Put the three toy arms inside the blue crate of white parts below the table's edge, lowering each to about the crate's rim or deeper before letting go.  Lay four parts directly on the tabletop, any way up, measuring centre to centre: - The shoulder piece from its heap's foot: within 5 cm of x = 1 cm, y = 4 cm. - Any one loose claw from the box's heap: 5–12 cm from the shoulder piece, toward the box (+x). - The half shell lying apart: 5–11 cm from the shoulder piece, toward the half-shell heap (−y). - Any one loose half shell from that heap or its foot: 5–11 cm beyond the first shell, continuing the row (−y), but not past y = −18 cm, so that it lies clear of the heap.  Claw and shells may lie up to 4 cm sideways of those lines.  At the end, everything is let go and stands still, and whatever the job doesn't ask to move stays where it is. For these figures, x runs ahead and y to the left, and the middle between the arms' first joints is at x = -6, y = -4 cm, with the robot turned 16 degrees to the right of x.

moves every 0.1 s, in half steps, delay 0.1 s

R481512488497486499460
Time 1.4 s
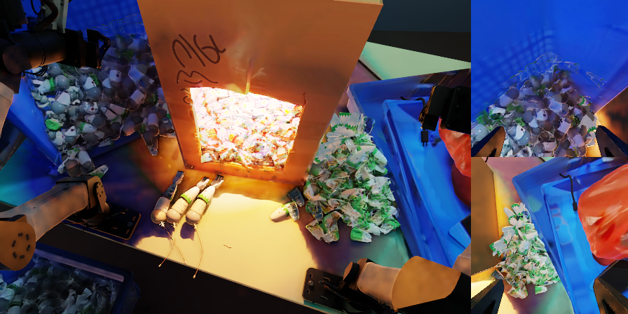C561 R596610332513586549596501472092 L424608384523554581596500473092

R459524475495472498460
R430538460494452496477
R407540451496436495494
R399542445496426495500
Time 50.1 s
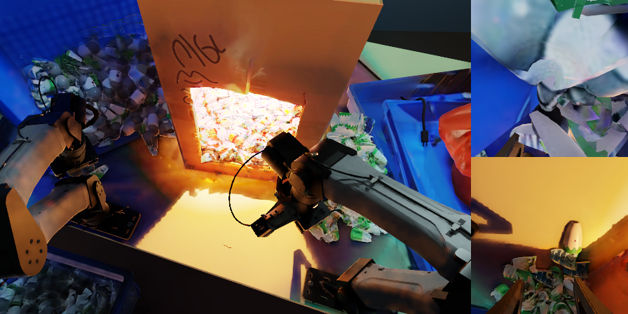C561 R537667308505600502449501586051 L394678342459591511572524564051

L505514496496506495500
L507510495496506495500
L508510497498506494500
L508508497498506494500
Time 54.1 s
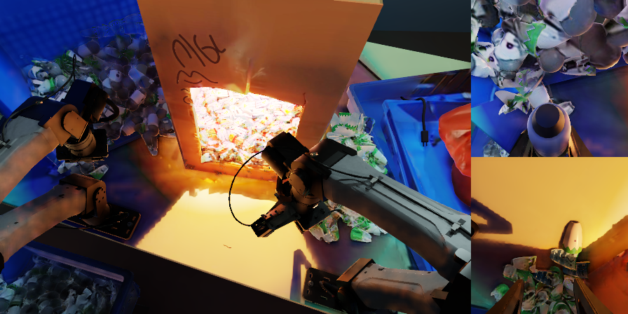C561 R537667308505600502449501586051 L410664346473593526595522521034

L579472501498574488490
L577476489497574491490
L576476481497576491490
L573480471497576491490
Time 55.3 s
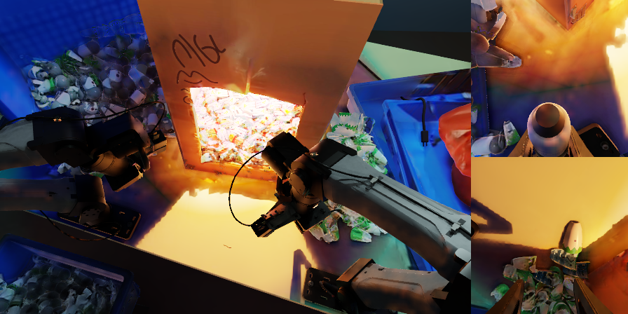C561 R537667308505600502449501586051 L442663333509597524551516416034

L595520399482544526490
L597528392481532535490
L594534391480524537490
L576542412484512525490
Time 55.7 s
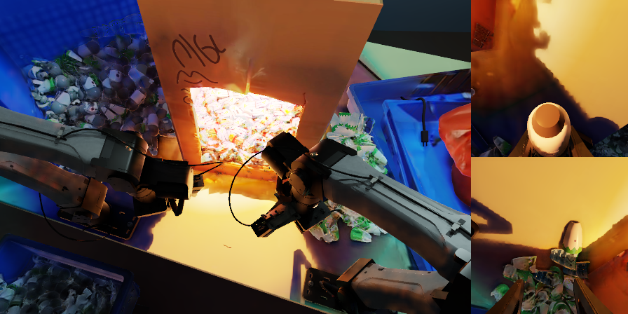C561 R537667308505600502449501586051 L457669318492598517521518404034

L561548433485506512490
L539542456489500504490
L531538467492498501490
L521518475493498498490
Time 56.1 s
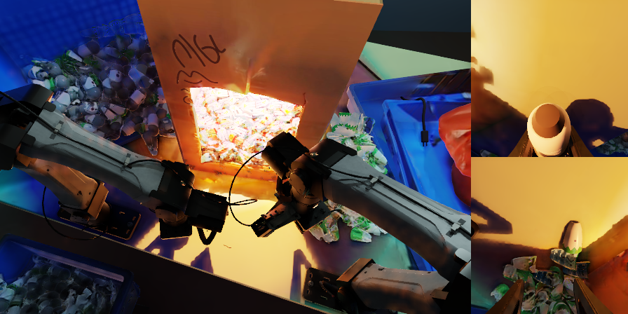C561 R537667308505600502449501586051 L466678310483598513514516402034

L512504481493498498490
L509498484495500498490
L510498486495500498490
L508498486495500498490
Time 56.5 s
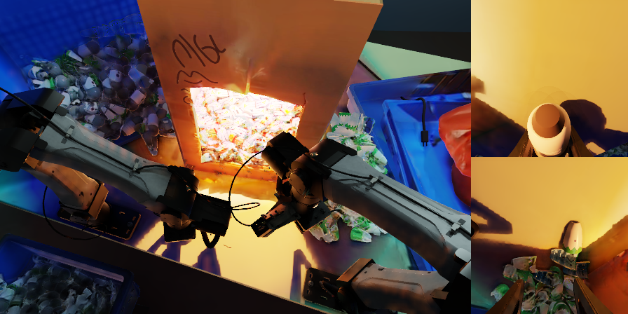C561 R537667308505600502449501586051 L467680309483598513515516402034

L508498486495500498490
L508498486495500498490
L508498486495500498490
L508498486493500498490
L508498486495500498490
L507498489
L505498490
L505498492
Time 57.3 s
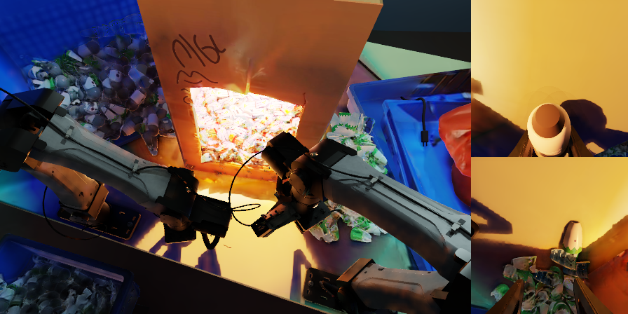C561 R537667308505600502449501586051 L467680308483598513515516402034

L504498492
L505498492496500500519
L504498492496500500519
L504496492496500500513
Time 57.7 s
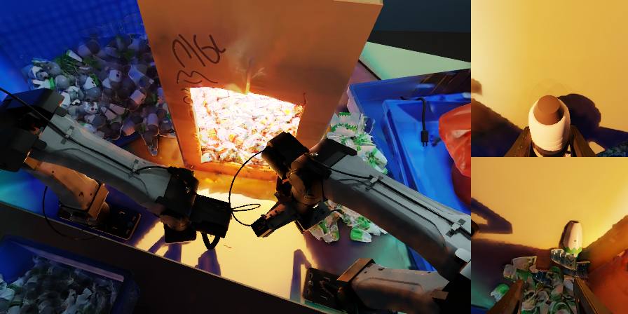C561 R537667308505600502449501586051 L467680308483598513515515402045

L504496494
L506470493
L508446493
L498410505500496487500
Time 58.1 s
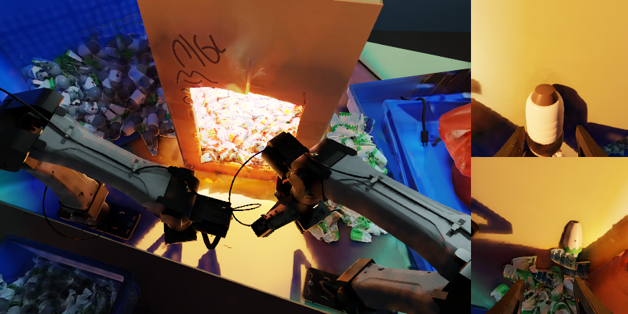C561 R537667308505600502449501586051 L467678308482598512515515402052

L485386518499490475500
R479508518 L461386544501482455500
R457516535 L447400564503476444500
R455544540 L422420584509472443500
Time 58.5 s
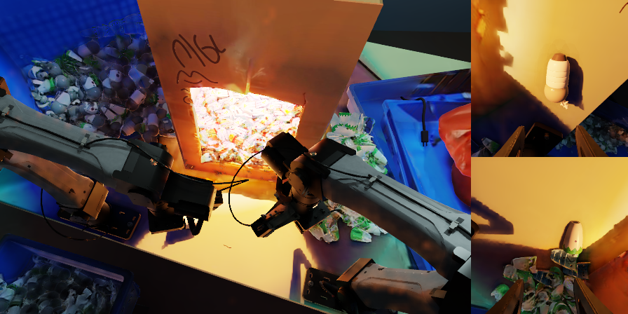C561 R537668308506600501449502586051 L464662310498600509522509403052

R456560537 L410436591511470449500
R475564518 L410442591514468452500
R491566499 L412442590516468456500
R499552492 L414448585518466468500
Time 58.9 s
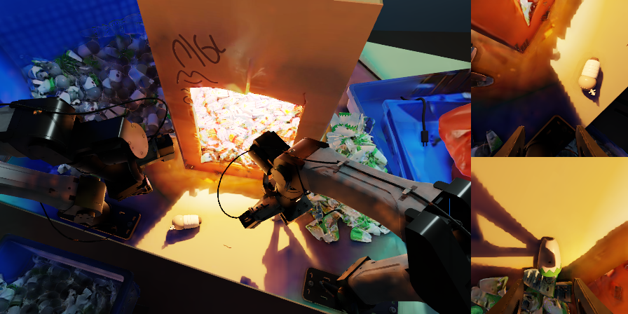C561 R531677315504600503449499586051 L450649325530594516547500412052

R497538492 L420454572515470477500
R497522492 L437454555513476483500
R496514495 L456448544517484481500
R494510496 L479454529518496485500
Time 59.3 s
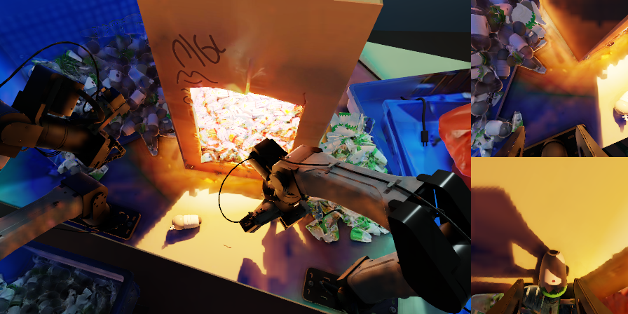C561 R532682314505600502449501586051 L433642340530588536579498439052

R495510498 L492460524516500490500
R494510496 L506474511508508493500
R494510496 L507484502505510496500
R494510496 L508488499503510497500
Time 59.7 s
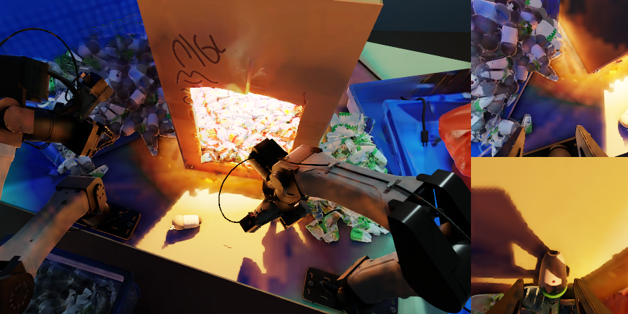C561 R532682314505600502449501586051 L430638344531585543583498444052

R494510496 L508490497504508499500
R494510496 L508490497504506499500
R496506495 L505490496504506499500
R499504498 L503490497
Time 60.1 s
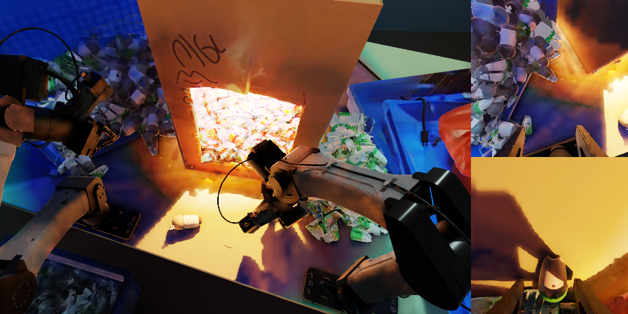C561 R531683314506600502449501586051 L430638345532585543582498443052

L505490496
L505490496
L505490496
L505490496
L505490496
L505490496
L505490496
L505492496
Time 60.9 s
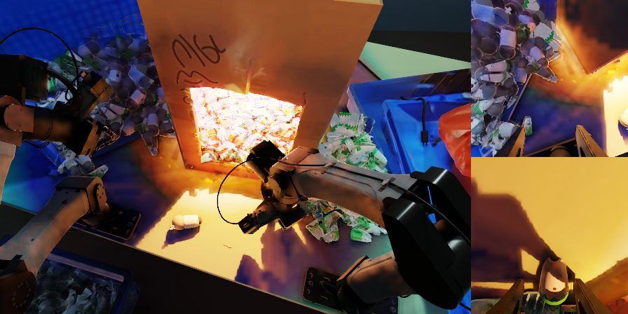C561 R531684313506600502449502586051 L430637345532584543582498442052

L503496497
L501498497
hold
hold
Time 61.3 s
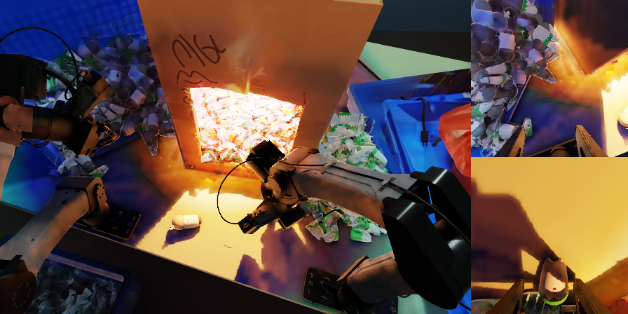C561 R531684313506600502449502586051 L431637345533584543581498441052

hold
hold
hold
hold
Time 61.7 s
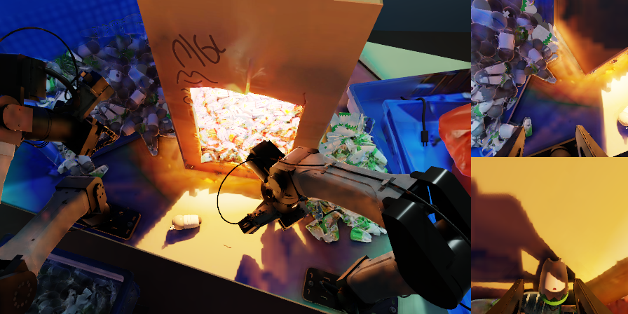C561 R531684313506600502449502586051 L431637345534584543581498441052

R500498500500500500460
R500498500500500500460
R500498500500500500478
R498498501500500500481
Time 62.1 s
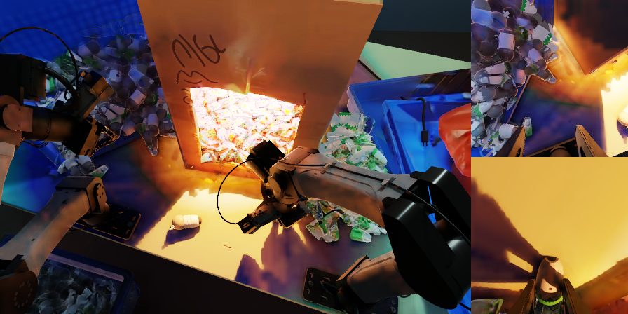C561 R531684313506600502449502586028 L431637344534584543581498441052

R500498500500500500480
R498498501500500500480
R495476498
R492454496
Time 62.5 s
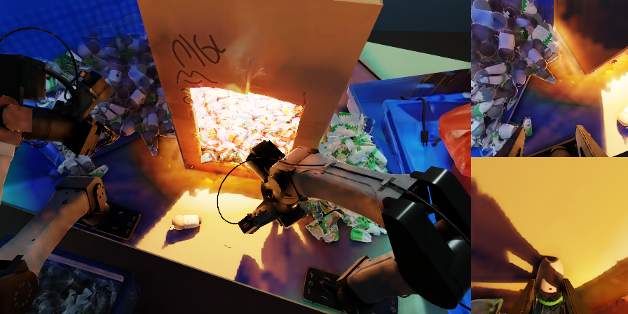C561 R532684313506600501449502586028 L431637344534584543581498441052

R454434496501506508490
R410420503505512519490
R374438499503520526490
R357462488497528531490
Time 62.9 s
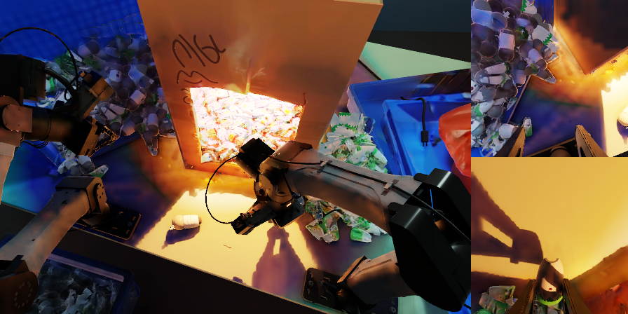C561 R526676311506600500450503586028 L431636344534584543581498441052

R355484477489532529490
R356492472485534529490
R382508480488530526490
R410524486490524521490
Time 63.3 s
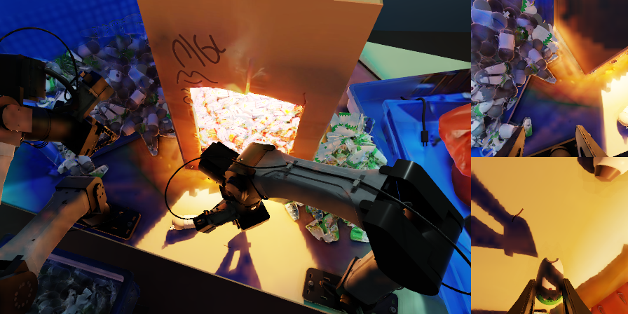C561 R505676308495600497460500591028 L431636344534584543581498441052

R447532490492516514490
R468532493493510509490
R486520490493504505490
R495512487492502503490
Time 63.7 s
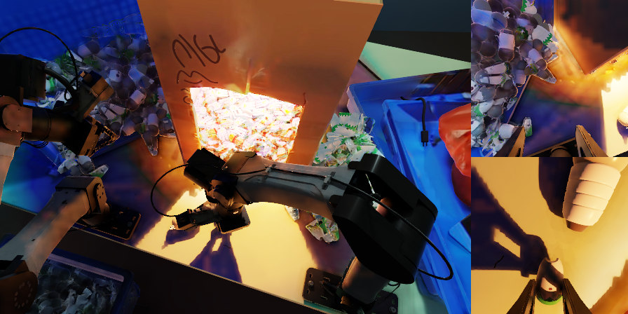C561 R496681308488599497467499594028 L431636344534584543581498441052

R493502488493500505490
R492500490495500504490
R492498490495500504490
R492498490495500504490
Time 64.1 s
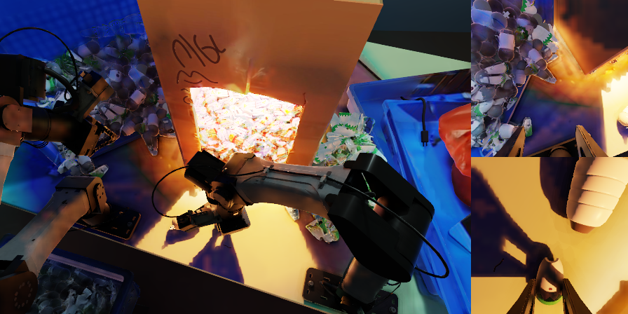C561 R496682308488599496468500595028 L431636344534584543581498441052

R492498490495498504490
R492498490495498504490
R492498490495498504490
R492498490495498504490
R493498492495498504490
R493498492495498504490
R493500492
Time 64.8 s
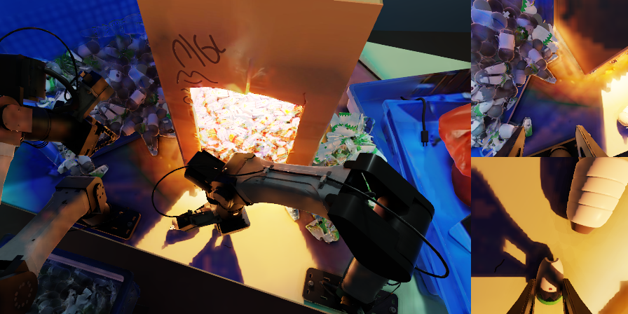C561 R496682307488599496468500595028 L431636344534584543581498441052

R493500494
R493500494
R493500494
R493500494
R493500494
R496500495
R497498499
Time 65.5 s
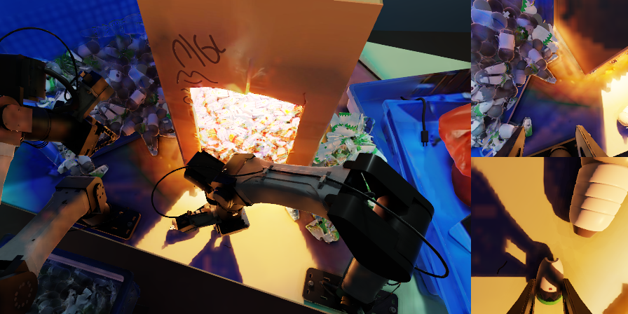C561 R496682307487599495468501595028 L431636344534584543581498441052

hold
hold
hold
R498498501500500500516
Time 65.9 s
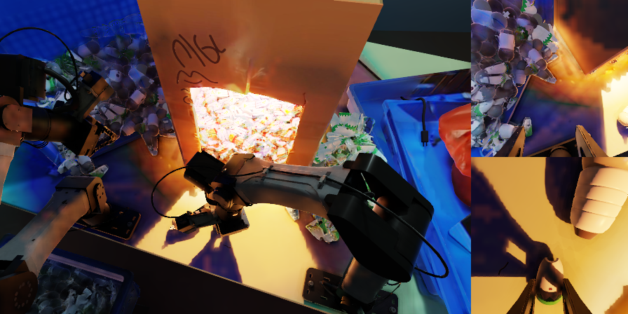C561 R495682306487599494468501595028 L431636344534584543581498441052

R498498501500500500516
R498498501500500500513
hold
R501470502
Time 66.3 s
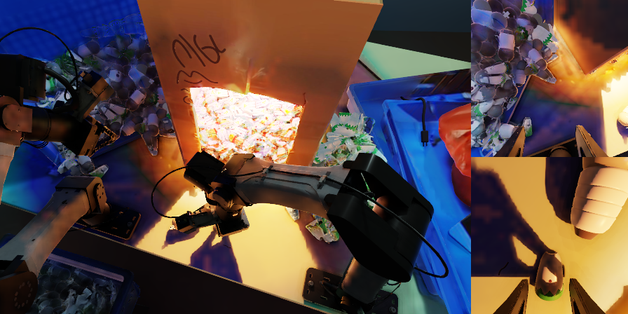C561 R495682306487599494468501595043 L431636344534584543581498441052

R505444502501502502500
R517428513510522511500
R528416524521542522500
R549434523523558523500
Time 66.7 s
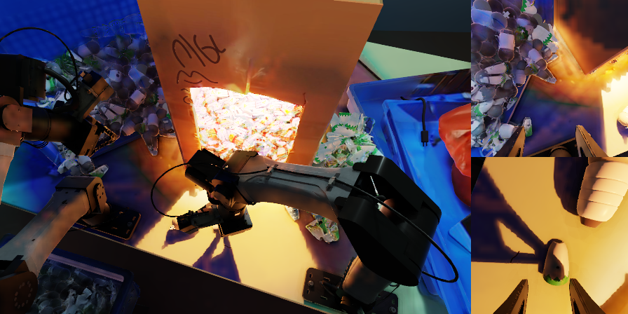C561 R498677305487599494471502596043 L431636344534584543581498441052

R567466525524568519500
R575490526523574515500
R580494526522576513500
R579490531523578515500
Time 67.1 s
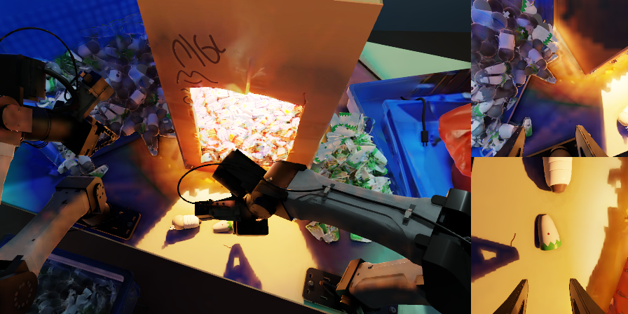C561 R506671306475596510500490600043 L431636344534584543581498441052

R577490531523580517500
R579490531523580517500
R581492530523582517500
R580492532523582517500
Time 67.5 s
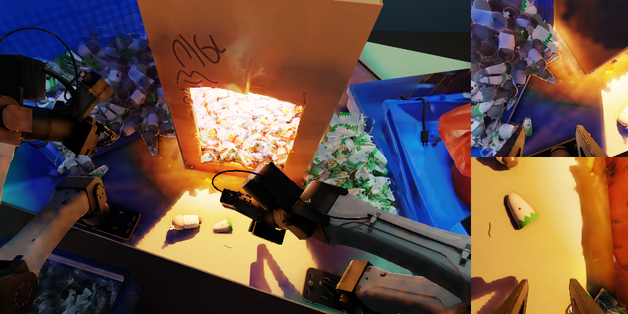C561 R516671308472592528536483592043 L431636344534584543581498441052

R583492534526582518500
R583492534526582518500
R585490533526582518500
R573490531524572514500
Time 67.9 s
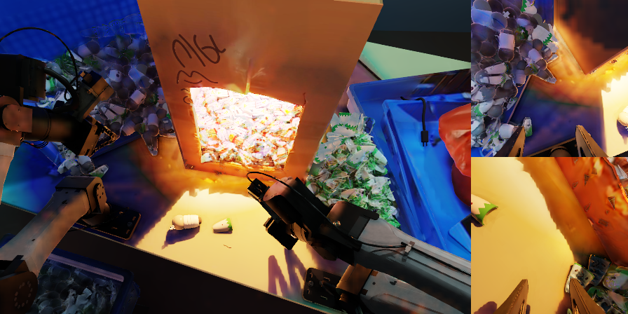C561 R526671310477586545567481572043 L431636344534584543581498441052

R566490529522564513500
R549492523515546507500
R537494519511532502500
R526496514510520498500
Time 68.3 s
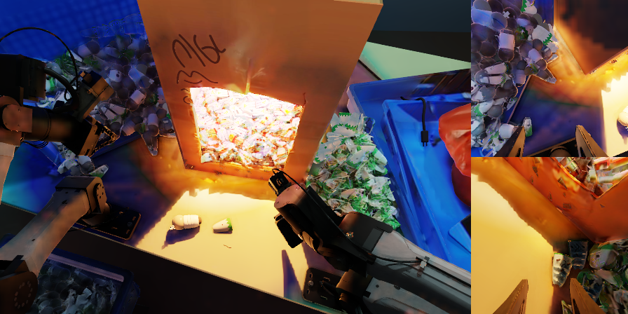C561 R533670313483581556584482552043 L431636344534584543581498441052

R524496513508516497500
R523496511508512497500
R521496510508510497500
R521496510508510497500
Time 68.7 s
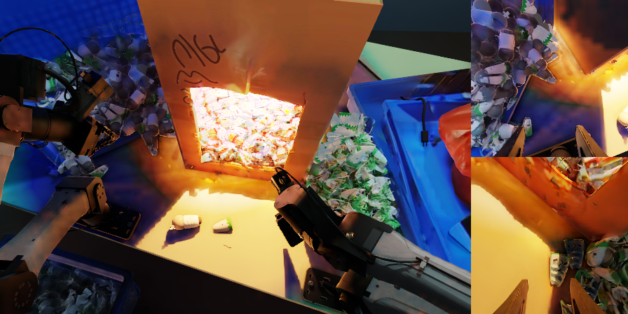C561 R533670313485581557586482549043 L431636344534584543581498441052

R521496510508510497500
R521496510508510497500
R521496510508510497500
R521498510508510497500
R521498510507510495500
R516496509505508496500
R514496510506508498500
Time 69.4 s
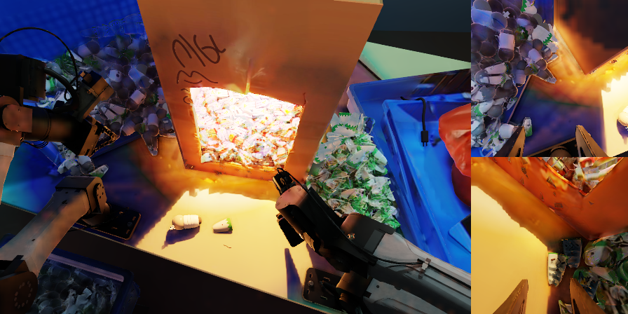C561 R534670313485580558586481548043 L431636344534584543581498441052

R514496508504508499500
R514496508504508499500
R512496509504506499500
R511496507504506499500
